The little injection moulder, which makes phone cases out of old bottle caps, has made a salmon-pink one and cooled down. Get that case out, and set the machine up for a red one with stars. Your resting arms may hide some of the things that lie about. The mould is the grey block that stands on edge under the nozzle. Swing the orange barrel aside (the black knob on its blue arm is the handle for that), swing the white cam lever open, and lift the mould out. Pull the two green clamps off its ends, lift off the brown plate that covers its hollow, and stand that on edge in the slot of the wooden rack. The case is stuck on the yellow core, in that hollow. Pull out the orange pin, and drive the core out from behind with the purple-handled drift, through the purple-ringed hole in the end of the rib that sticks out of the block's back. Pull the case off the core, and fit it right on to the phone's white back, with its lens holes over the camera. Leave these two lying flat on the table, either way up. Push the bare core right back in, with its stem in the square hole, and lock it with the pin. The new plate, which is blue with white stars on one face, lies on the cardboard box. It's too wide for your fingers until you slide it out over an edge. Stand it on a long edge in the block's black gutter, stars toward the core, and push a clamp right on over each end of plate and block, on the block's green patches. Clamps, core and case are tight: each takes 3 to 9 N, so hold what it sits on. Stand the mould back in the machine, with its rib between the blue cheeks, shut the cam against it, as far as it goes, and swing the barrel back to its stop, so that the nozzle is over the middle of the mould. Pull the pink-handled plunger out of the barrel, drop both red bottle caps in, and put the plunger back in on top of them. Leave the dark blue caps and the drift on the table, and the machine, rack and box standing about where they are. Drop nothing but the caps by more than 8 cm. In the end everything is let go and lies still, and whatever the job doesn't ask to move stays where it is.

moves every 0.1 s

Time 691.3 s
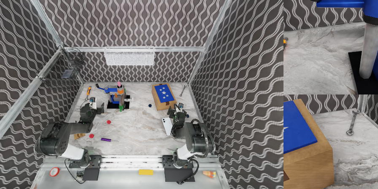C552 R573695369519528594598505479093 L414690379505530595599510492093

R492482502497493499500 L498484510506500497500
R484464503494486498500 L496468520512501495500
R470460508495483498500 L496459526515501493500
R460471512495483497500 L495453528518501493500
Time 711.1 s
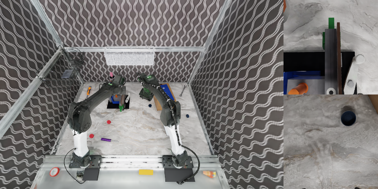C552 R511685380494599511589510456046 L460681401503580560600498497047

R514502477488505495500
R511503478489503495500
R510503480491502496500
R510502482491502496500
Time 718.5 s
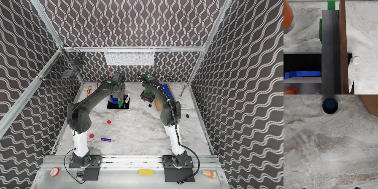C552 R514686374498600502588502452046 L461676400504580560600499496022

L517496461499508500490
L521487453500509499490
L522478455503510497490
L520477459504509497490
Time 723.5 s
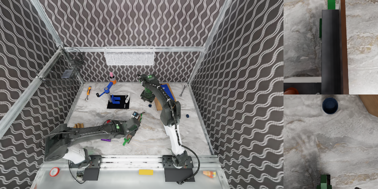C552 R514686375498600501588502452046 L488695330528582550587501451022

L506513502501500498490
L504511500
L502510499
L501510499
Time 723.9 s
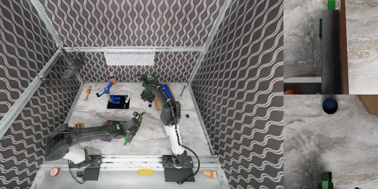C552 R514686375498600501588502452046 L489696331529581551587500451022

L501510498
R491500487498500501500 L501510499499501501525
R482501475497500502500 L501510498499501501525
R476501465495500504500 L499511496498501502517
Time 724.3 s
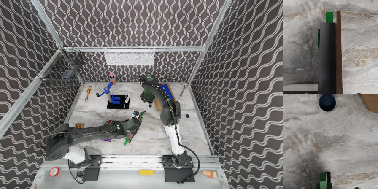C552 R514688373499600499588500452046 L491694333532578555588498452045

R471495460496500505500 L492502489495502505500
R470485461499501507500 L487487486495501505500
R473482463500502508500 L486471485496501503500
R480484470500503507500 L489465488
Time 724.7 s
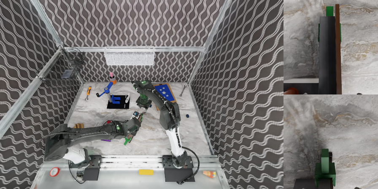C552 R506690362498600493589499454046 L490693331530579553587500451045

R479487468499502507500 L487465485
R476489464498502506500 L483475479498500503500
R474490459497502506500 L479483475497500506500
R473489457497501506500 L476479471499499504500
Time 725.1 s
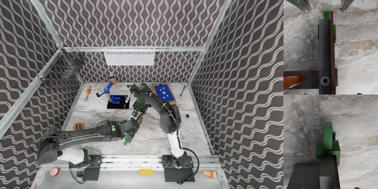C552 R498690351495599489589500454046 L489684325532578554586499450045

R475489457497502507500 L473474469501498501500
R477489458496502506500 L471472466502498499500
R484489470498502505500 L468476464503497499488
R490489482499502505500 L464485464503497500488
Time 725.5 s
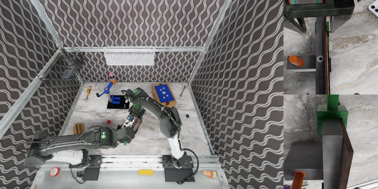C552 R492690341492599486589500454046 L485673314538573557585496448037

R497490490500502504500 L465494468503496502493
R499490492500502503500 L465510473503495503500
R500490493500501503500 L467523476503495503500
R500490493500501503500 L471525484502495504500
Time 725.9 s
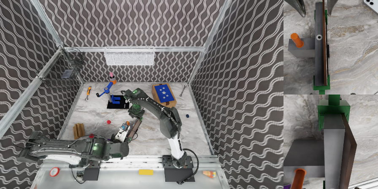C552 R491690340492599486588501453046 L480674305540570559585495448034

R500491494 L475529490502495503500
R500494495 L480531494502495501500
R500498497 L481537493502496501500
R500502498 L486527495501497500500
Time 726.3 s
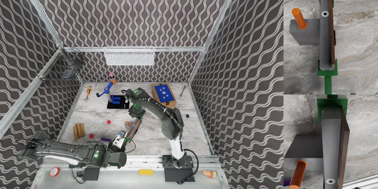C552 R491687339489598487588504452046 L474685300538569561586499449034

R500502499 L490520496
L492518497
L490521496501499502500
L489521497501499504500
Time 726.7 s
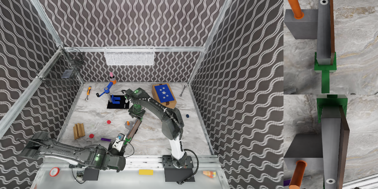C552 R491687339489598487588504452046 L474691298540568562586495450034

L489517498501499504500
L489514499501499504500
L489513499501499504500
L488513499501499505500
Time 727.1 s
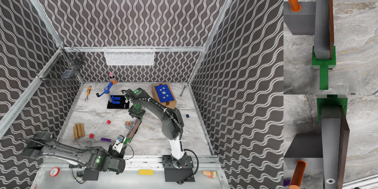C552 R491687339489598487588504452046 L474694297540567562586495450034

L488514500501499505500
L487514500502499505500
L488511501502499505500
L489508501501499505500
